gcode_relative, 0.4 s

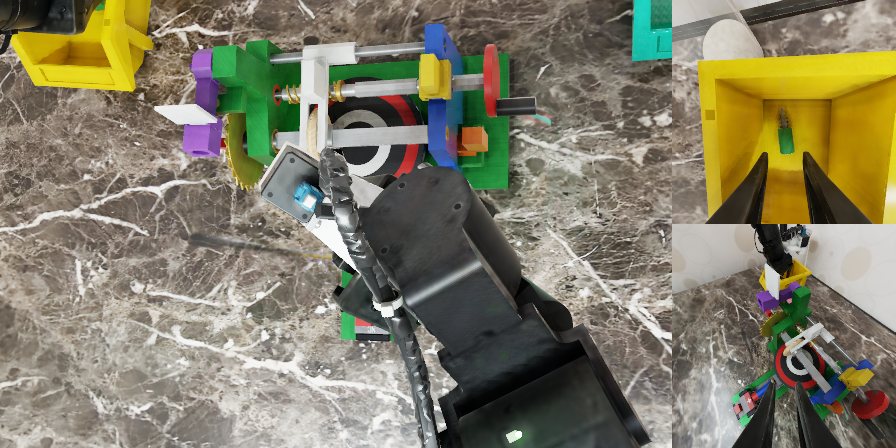R 351 -30 177, 46 68 -58, 83 -56 0, 22. L 578 311 53, 37 8 -92, -10 -99 -12, 36. Camera 299 -189 692, 7 32 -95, 3 -95 -32

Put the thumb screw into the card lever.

T1 G91 G1 X0.0 Y0.0 Z0.0 A0.0 B0.0 C0.0 S22.1
T2 G91 G1 X5.3 Y0.1 Z-13.0 A0.0 B0.5 C0.2 S35.9
